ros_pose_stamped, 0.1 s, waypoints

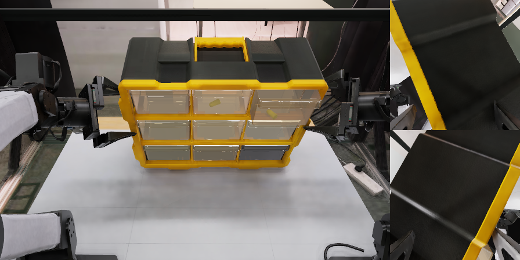R 261 -199 220, 47 82 -32, -73 15 -67, 92. L 252 207 205, 51 -79 -35, 75 21 63, 92. Camera -259 55 553, 79 0 -61, 1 -100 0
right_pose: {position: {x: 0.2606, y: -0.1990, z: 0.2196}, orientation: {x: -0.647, y: 0.493, z: 0.078, w: 0.576}}
right_gripper: {position: 0.0918}
left_pose: {position: {x: 0.2517, y: 0.2065, z: 0.2052}, orientation: {x: 0.626, y: 0.532, z: -0.073, w: 0.566}}
left_gripper: {position: 0.0918}

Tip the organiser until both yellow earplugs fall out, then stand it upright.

right_pose: {position: {x: 0.2164, y: -0.1822, z: 0.2227}, orientation: {x: -0.661, y: 0.383, z: 0.046, w: 0.643}}
left_pose: {position: {x: 0.2000, y: 0.1827, z: 0.2092}, orientation: {x: 0.653, y: 0.406, z: -0.058, w: 0.636}}
